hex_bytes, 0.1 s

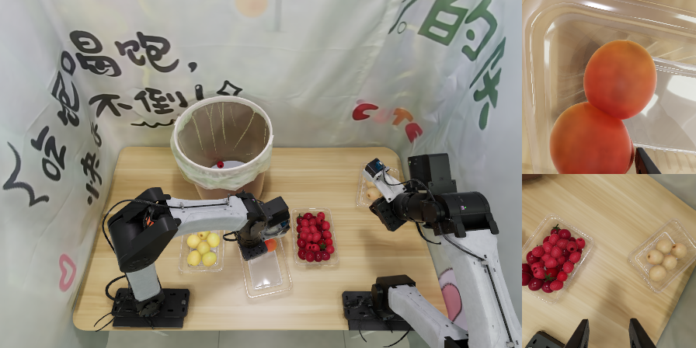R 292 654 337, -17 86 48, 83 -14 55, 34. L -23 864 297, -1 100 -1, 39 -1 -92, 43. Camera 898, 1 84 54, 100 -1 0

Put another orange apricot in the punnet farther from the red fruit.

800800800800800800A2F8037FC7FC8008008009A1
